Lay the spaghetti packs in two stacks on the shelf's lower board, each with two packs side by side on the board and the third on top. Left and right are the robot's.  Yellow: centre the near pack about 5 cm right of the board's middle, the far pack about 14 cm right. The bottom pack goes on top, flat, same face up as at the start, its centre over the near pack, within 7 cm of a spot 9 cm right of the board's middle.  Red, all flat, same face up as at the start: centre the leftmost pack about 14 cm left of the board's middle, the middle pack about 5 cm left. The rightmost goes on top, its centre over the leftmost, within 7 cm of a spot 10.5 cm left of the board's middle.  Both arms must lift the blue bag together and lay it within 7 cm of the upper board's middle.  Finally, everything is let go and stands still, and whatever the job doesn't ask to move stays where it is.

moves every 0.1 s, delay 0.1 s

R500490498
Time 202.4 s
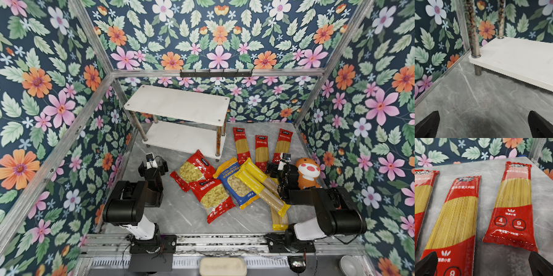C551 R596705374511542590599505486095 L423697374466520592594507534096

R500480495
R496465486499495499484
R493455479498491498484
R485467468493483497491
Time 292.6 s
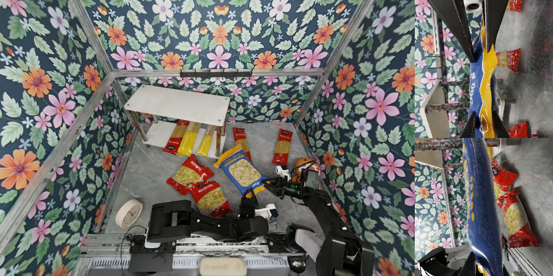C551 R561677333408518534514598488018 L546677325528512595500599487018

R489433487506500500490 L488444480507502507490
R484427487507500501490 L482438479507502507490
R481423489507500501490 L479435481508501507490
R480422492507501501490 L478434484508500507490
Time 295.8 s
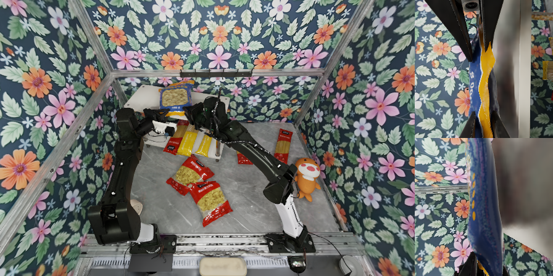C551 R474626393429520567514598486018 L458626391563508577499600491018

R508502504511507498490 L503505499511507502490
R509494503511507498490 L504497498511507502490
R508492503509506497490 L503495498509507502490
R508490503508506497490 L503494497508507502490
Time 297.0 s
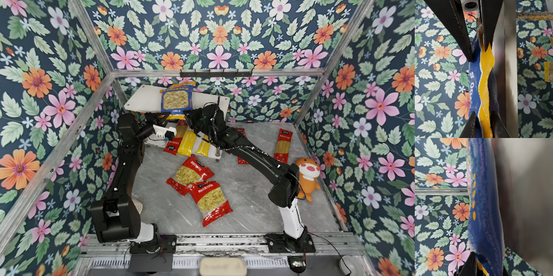C551 R474627393431515571514599493018 L458628392566502575498600499018

R505498502 L503500498502502502490
R504500503 L502502499
R504501503 L502503499
R503502503 L502503499
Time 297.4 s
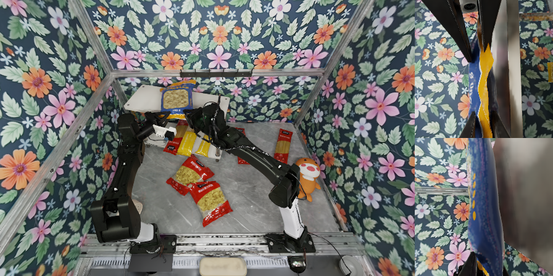C551 R475626392432514572515599495018 L458627391567501574498600501018

R503502503 L502503499
R502500502500501499525 L501502499500501501524
R502499501500501499525 L501501499499501501524
R501498500499500501520 L500501501498500499521
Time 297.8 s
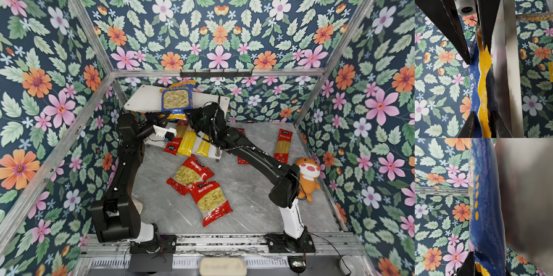C551 R476627394434515574519598497031 L459627390569501572493600505030

R492497492495496506500 L493501506493495494500
R489497475494493508500 L488501499491492492500
R490497463493492509500 L485501491489491491500
R494497449492491510500 L481500478489490490500
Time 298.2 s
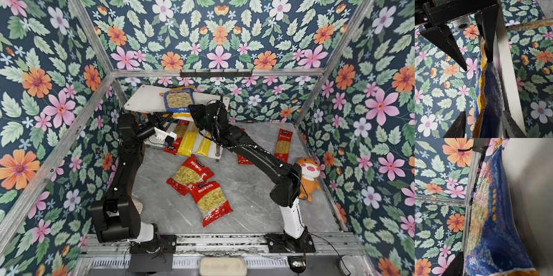C551 R483627396441516579525597499041 L462628387575501566488599511040

R492496441493490511500 L479496469489489490500
R494495431493490512500 L477496458487488489500
R498495425493491512500 L477499452483487489500
R510507427492491506500 L486514459473484487500
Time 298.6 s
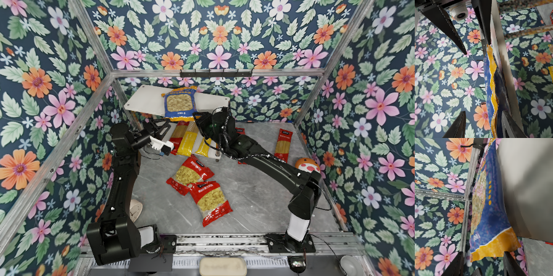C551 R488625382440516578526597500041 L460625373574500567487598515040

R520523433491491499500 L494528469463481486500
R529550450488491489500 L499544479455477484500
R531570462486491481500 L498556485449473484500
R531585468484490474500 L495560485447470485500
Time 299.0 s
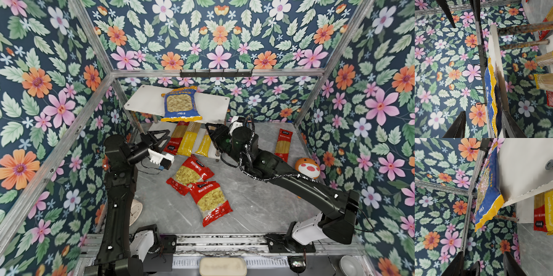C551 R502623363440516578531595505041 L463626358571508569488599501040

R534592470482489471500 L493561483446467487500
R536592469481488471500 L492559481447466488500
R537591466481488471500 L491556479448465490500
R536591472481488471500 L488551477451463491500
